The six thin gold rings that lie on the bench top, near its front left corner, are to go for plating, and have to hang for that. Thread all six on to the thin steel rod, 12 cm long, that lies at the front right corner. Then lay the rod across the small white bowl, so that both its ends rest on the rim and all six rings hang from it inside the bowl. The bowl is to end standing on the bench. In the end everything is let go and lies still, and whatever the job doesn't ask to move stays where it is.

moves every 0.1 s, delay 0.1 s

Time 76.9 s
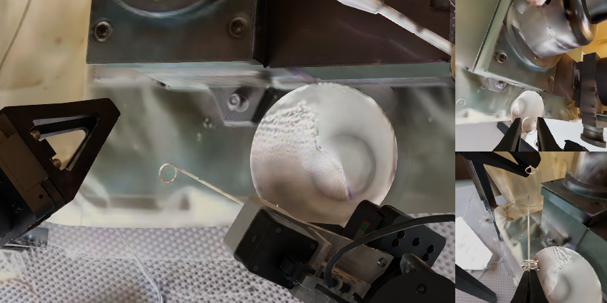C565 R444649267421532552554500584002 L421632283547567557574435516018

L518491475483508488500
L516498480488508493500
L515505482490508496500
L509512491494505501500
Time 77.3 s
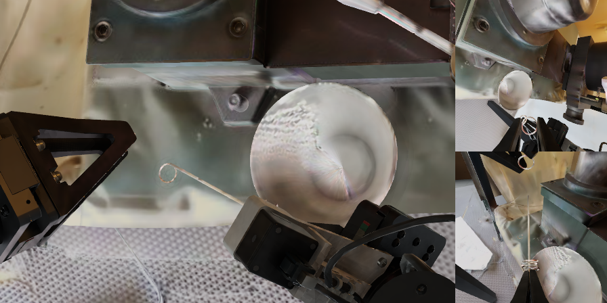C565 R444649267421532552554500584002 L426629278556570544569431522018

L504515499498503504500
L500513501500501503500
L498510502
L498508501
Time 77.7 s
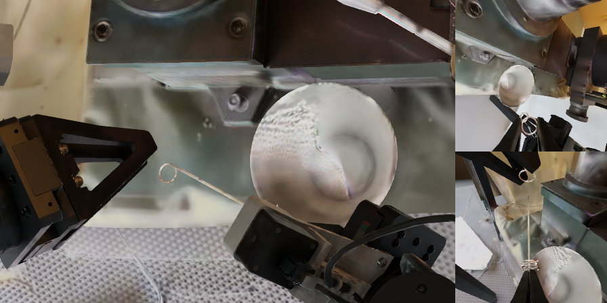C565 R444649267421532552554500584002 L428632278556572540570433522018

L498506501
L499506500
L499507500
L499507500
L499507500
L499507499
L499507499
L499505499
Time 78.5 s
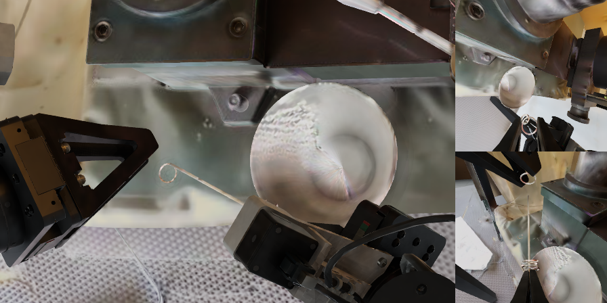C565 R444649267421532552554500584002 L428632278556572541571433522018

L499503500
L499503500
L499502500
hold
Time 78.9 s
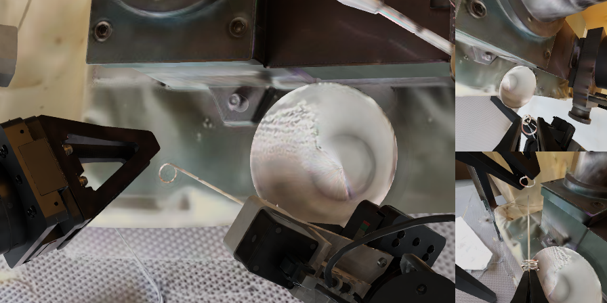C565 R444649267421532552554500584002 L428633278556572541571433522018

L499502500
L499502500
L499502500
L499502500
L499502500
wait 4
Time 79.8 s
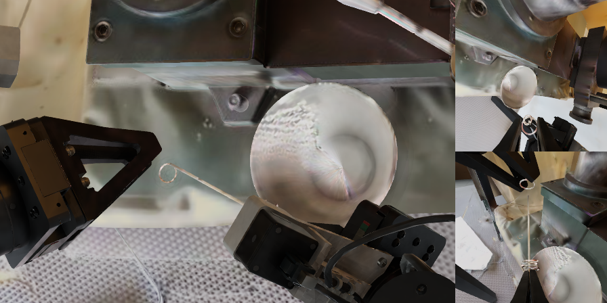C565 R444649267421532552554500584002 L428634278556572540571433522018

L502501499499502501500
L505503498498502500500
L507505497497503501500
L509507496496504501500
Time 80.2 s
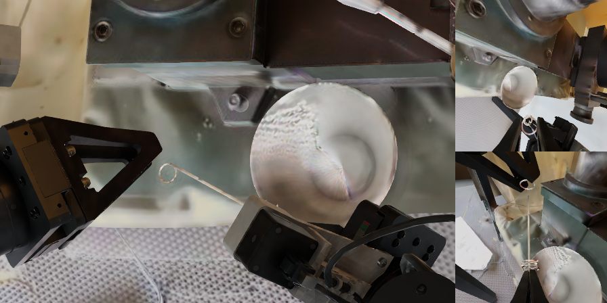C565 R444649267421532552554500584002 L428634278556573540572433521018

L511510494495505501500
L513511493495506502500
L515514491494507502500
L517516489493508503500
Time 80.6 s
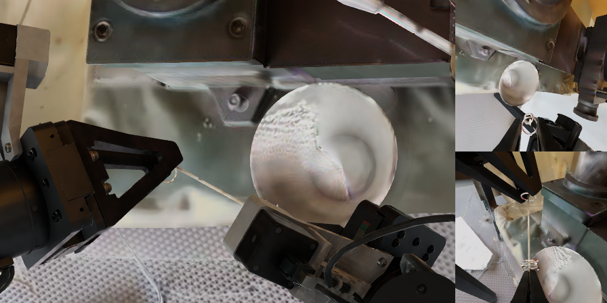C565 R444649267421532552554500584002 L431636276557575534574435519018

L516517489492507503500
L515516489493507503500
L509511493495504502500
L505506496496502501500
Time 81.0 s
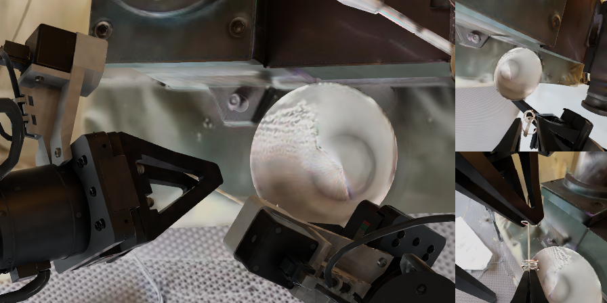C565 R444649267421532552554500584002 L436641273557578525577439517018

L502504498
L502503498
L501503498
L502502498
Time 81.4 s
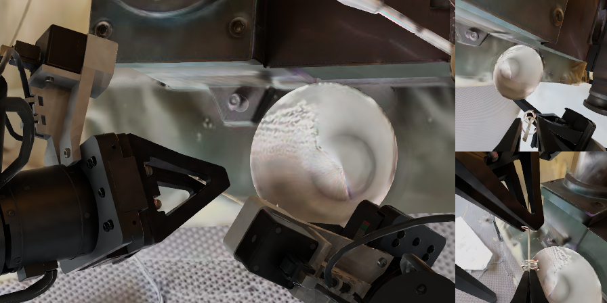C565 R444649267421532552554500584002 L436641273557579524577439517018

L502502498
L501502498
L501502497
L501502498
L501502498
L502502497
L501502497
L501501499499500500514
L500500501500500500510
L500499500500500500505
L499500500
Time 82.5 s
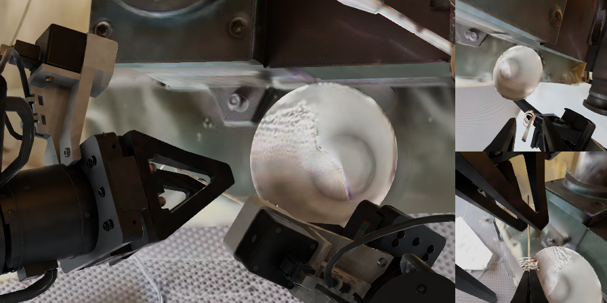C565 R444649267421532552554500584002 L436641273557579524577439517029

L495496502501498499500
L492492505502496498500
L486485508505493497500
L481480511507491496500
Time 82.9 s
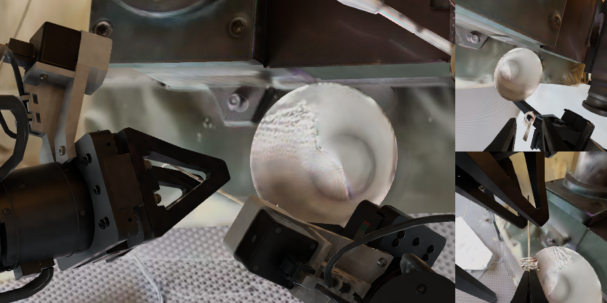C565 R444649267421532552554500584002 L435640274557578526577438517029

L477476512509489495500
L474474512510488495500
L465486525520488506500
L457498539530488517500
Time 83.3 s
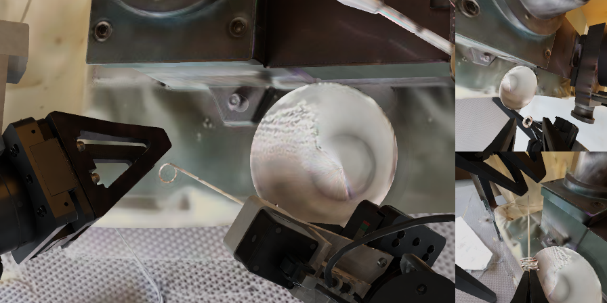C565 R444649267421532552554500584002 L427633279556572542572433519029

L445512542531485525500
L436515542531482528500
L433516535530480529500
L435517528529481530500
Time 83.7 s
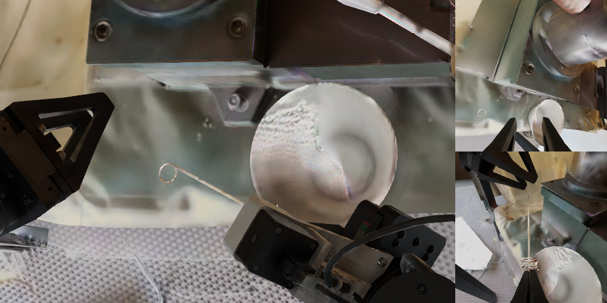C565 R444649267421532552554500584002 L411641287532568566583446515029

L452520519526487530500
L466519515523493530500
L489516511519502528500
L506513508515509526500
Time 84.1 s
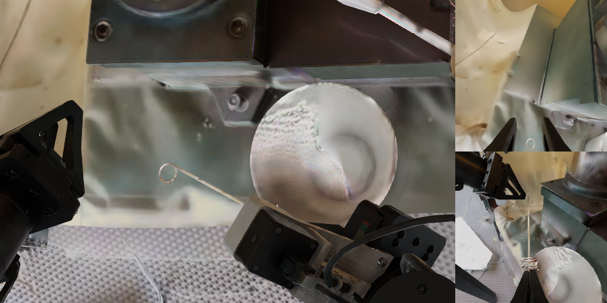C565 R444649267421532552554500584002 L397655289506561579594471516029

L517517503508514522500
L520525497501514519500
L518529493495512514500
L518529491492511511500
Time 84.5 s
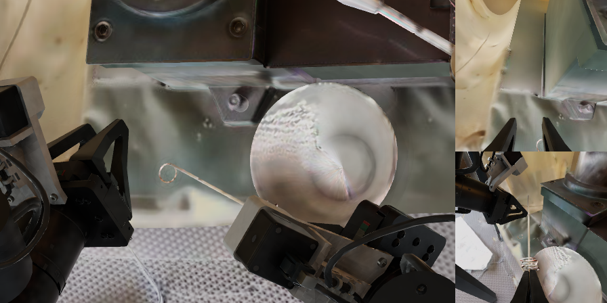C565 R444649267421532552554500584002 L403664287506561579600492498029

L513523492492507508500
L510521491492506507500
L508510495494503502500
L508503499495501497500
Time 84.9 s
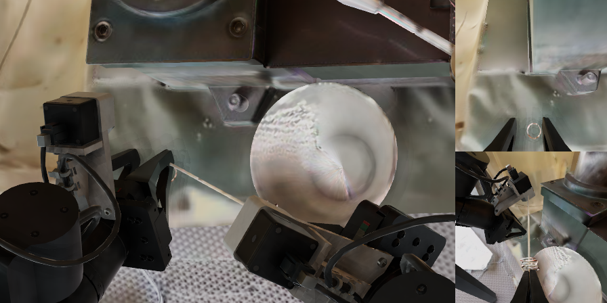C565 R444649267421532552554500584002 L408674283508570571599501488029

L507498501497500496500
L507498501498500497500
L506498502498499497500
L505498502498499497500
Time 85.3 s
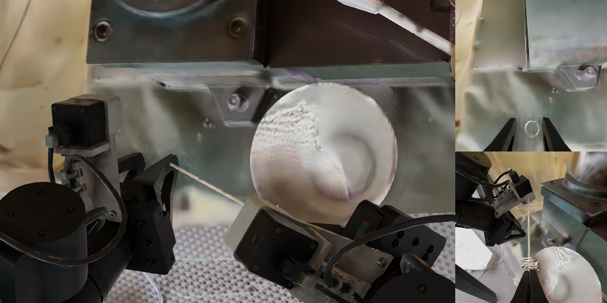C565 R444649267421532552554500584002 L408674283508571570599501487029

L505497502498499497500
L506497502498499497500
L505497502498499497500
L505497502498499497500
L505497502498499497500
L505497502498499497500
L505497502498499497500
L505498502499499497500
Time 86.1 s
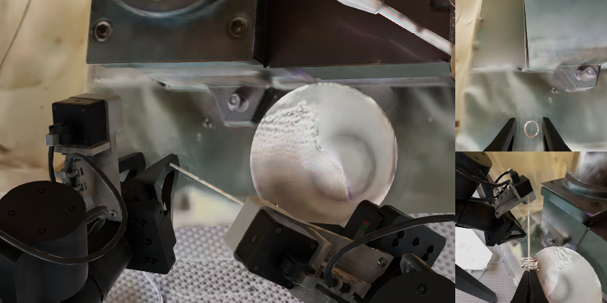C565 R444649267421532552554500584002 L408674283509571569599500487029

L503500500
L501502498
hold
hold
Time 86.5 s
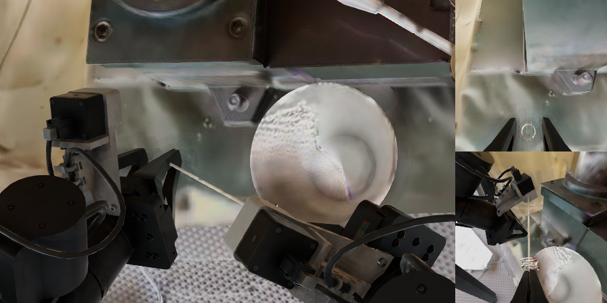C565 R444649267421532552554500584002 L409673284510571569599498488029

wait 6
L500507497497501502500
L500513494494501503500
L499515493494501504500
L499512495495501503500
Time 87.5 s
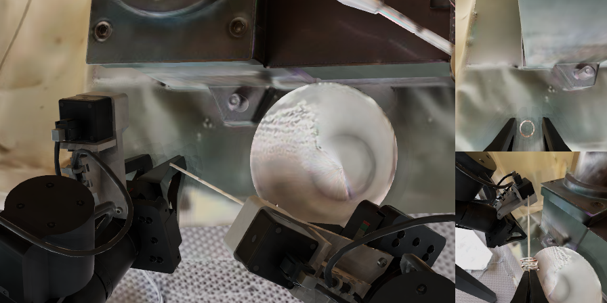C565 R444649267421532552554500584002 L409676282509574566599499488029

L497509495496500502500
L495510493495500503500
L493512490494500504495
L491515487492500505495
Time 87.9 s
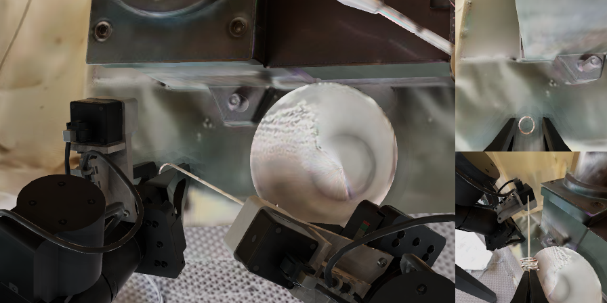C565 R444649267421532552554500584002 L409678281508576564599500487028

L492515487492500504495
L493515487492500504495
L493515487492500504495
L493515487492501503495
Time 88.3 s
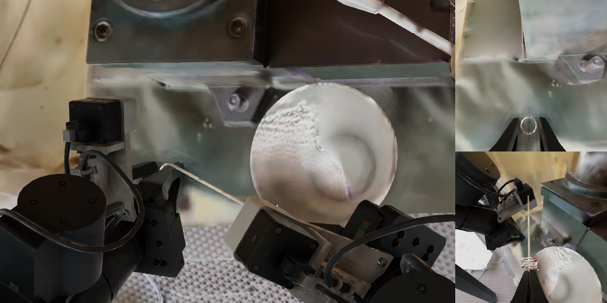C565 R444649267421532552554500584002 L409678282507576564599501488021

L499502496498501500495
L505489505504501496495
L507483507507501495495
L507477510510501494495
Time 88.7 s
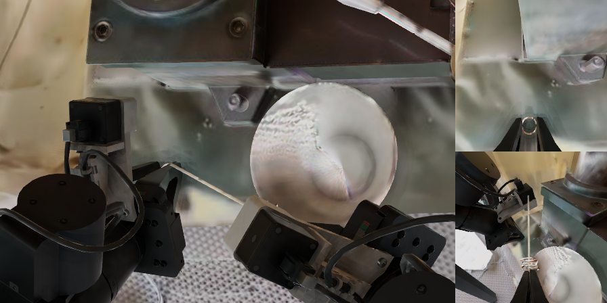C565 R444649267421532552554500584002 L409677282508576565599500487017

L512483495499499484495
L518493479486498476509
L516484476477492469500
L513470480473486467500
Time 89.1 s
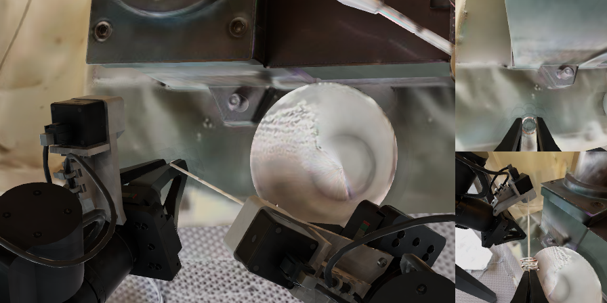C565 R444649267421532552554500584002 L413672280520574564598484488017

L511437493471481464500
L512416499470479463500
L519413494472486464500
L526423483474494467500
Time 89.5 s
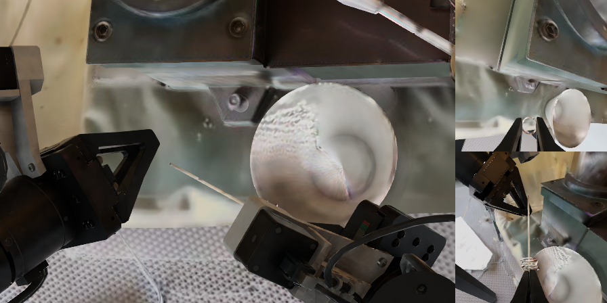C565 R444649267421532552554500584002 L417648284537574557586449511017

L527454469478502475500
L525470467482506481500
L520491473486507489500
L517499480490507494500
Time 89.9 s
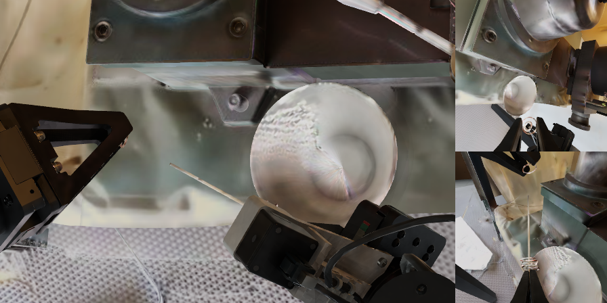C565 R444649267421532552554500584002 L424631280554571545570432522017

L510506493496505500500
L503512504501502504500
L500510506502500504500
L498507507503499503500
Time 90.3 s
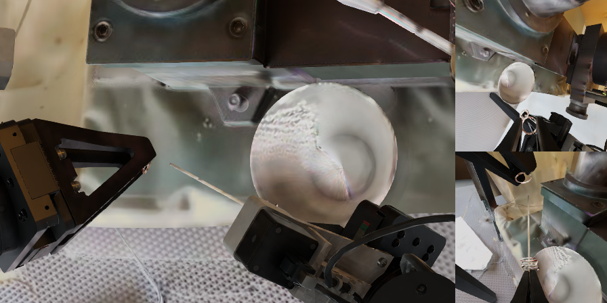C565 R444649267421532552554500584002 L428632277557572538570433523017

L498505506503499502500
L498505506503499502500
L498505506503499501500
L498504506503500501500
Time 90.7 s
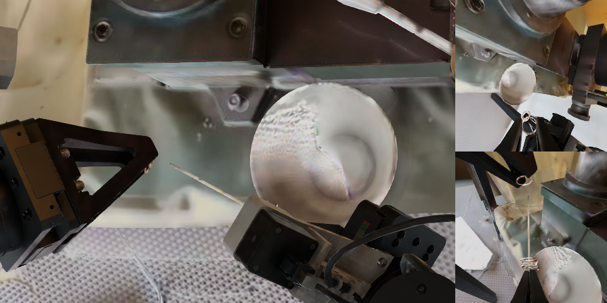C565 R444649267421532552554500584002 L428632277557573539571433522017

L498504506503500501500
L498503505503500501500
L499503505503500501500
L498503505503500501500
L498503506503500501500
L498503506503500501500
L498503506503500501500
L499503505503500501500
L499503505503500501500
L499503505
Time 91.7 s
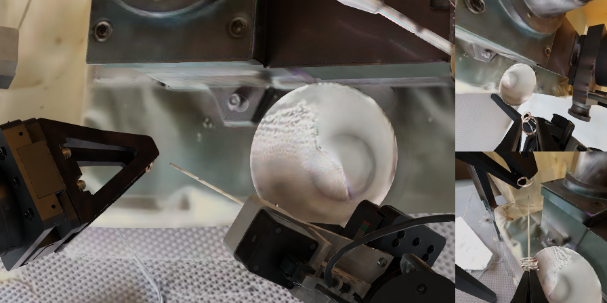C565 R444649267421532552554500584002 L428633277557573539571433522017

L498503505
L498503504
L498503504
L498503504
L498503504
L498503504
L498503504
L498503504
L499503504
L499503503
L500504502500500501500
L500505501498500501500
L501506501497501501500
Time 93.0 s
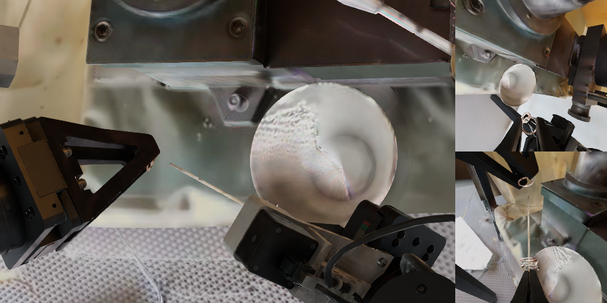C565 R444649267421532552554500584002 L428633277557573539571433522017

L503506500497501501500
L505505498498502501500
L506505497498503501500
L509508495497504501500
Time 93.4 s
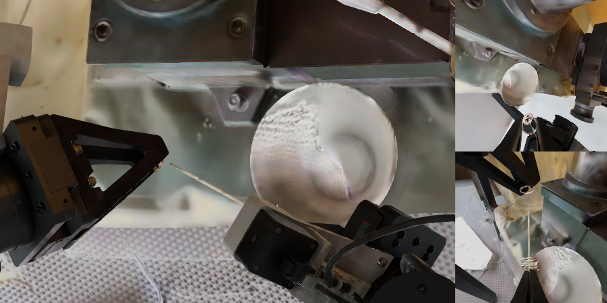C565 R444649267421532552554500584002 L429635277556574536572434523017

L510511495495505502500
L513514492494507503500
L515515491494508503500
L514514490494508503500
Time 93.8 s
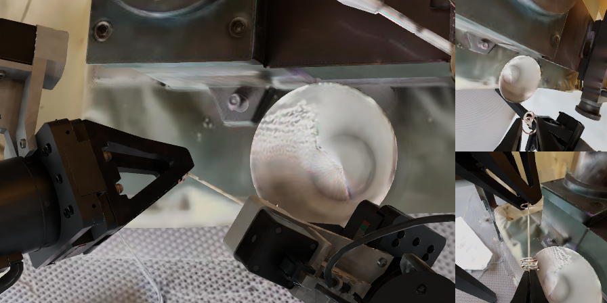C565 R444649267421532552554500584002 L432638275557577529575437522017

L513513490495507503500
L508508494497504502500
L504504497498503501500
hold
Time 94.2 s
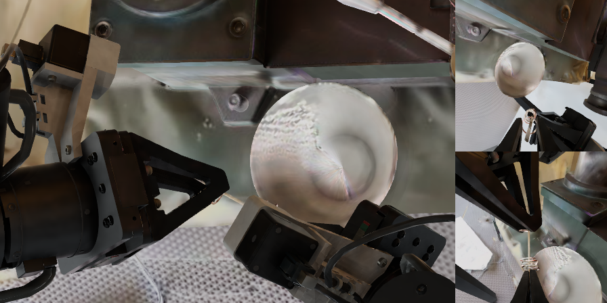C565 R444649267421532552554500584002 L436642272556580521578440520017

hold
hold
hold
hold
hold
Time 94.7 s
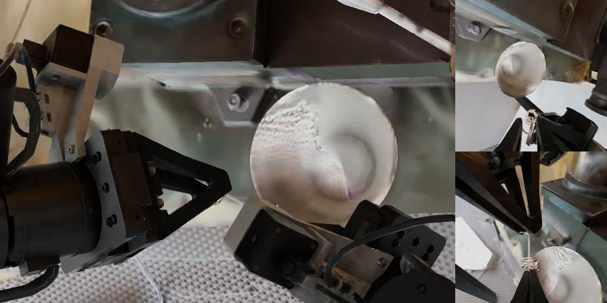C565 R444649267421532552554500584002 L436642272556580520578441521017

L501498499
L501498499
L500499500500500500514
L499500501500500500512
L499500501500500500506
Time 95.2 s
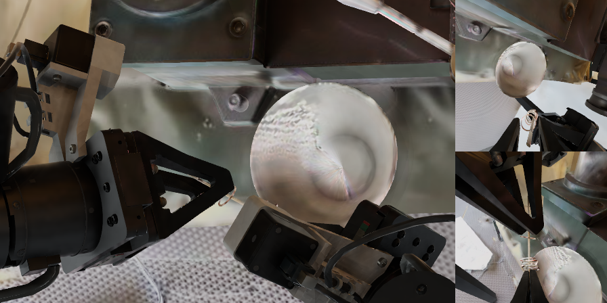C565 R444649267421532552554500584002 L436643272556581520578441520025

hold
L496495503502498499500
L493491506504496498500
L486484510506493497500
